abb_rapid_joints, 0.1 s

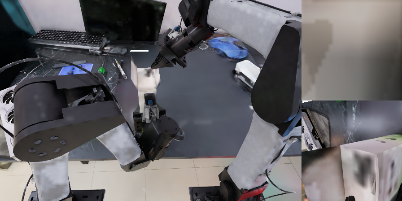R joints 14 102 94 -64 -41 24, 349 -28 214, 7 69 -72, -2 -72 -70, 0. L joints -64 109 29 56 -67 -23, 286 -6 83, 98 8 -16, 8 -100 0, 58. Camera -80 -1 554, 64 -3 -77, -3 -100 1
T_ROB_R: MoveAbsJ [14.1,101.7,93.6,-63.7,-41.2,23.8], vmax, fine, tool0;
T_ROB_R: g_MoveTo 0.0;
T_ROB_L: MoveAbsJ [-63.8,109.5,29.4,55.8,-67.0,-22.8], vmax, fine, tool0;
T_ROB_L: g_MoveTo 57.8;

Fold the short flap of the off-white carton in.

T_ROB_R: MoveAbsJ [8.3,99.2,92.4,-67.9,-43.8,14.8], vmax, fine, tool0;
T_ROB_L: MoveAbsJ [-63.8,110.2,29.2,55.5,-65.9,-22.6], vmax, fine, tool0;
T_ROB_L: g_MoveTo 47.2;
